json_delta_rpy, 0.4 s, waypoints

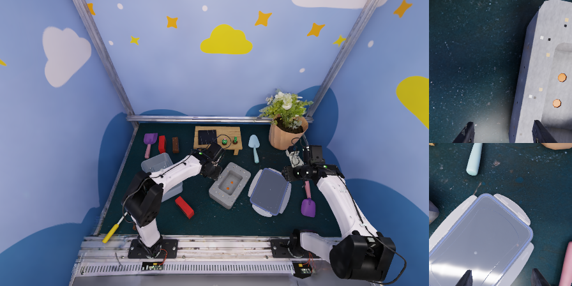R 287 -302 163, 49 8 -87, 17 -99 1, 48. L 316 53 102, 31 -19 -93, -44 -90 4, 49. Camera -121 65 880, 63 -2 -78, -1 -100 2

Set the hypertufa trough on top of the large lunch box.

{"right": {"position": {"x": 0.1, "y": 0.1, "z": 0.0}, "rotation": {"roll": 0.1, "pitch": -0.1, "yaw": 0.1}, "grip": 0.52}, "left": {"position": {"x": 6.4, "y": -43.7, "z": -15.7}, "rotation": {"roll": -0.8, "pitch": -2.2, "yaw": -8.2}}}
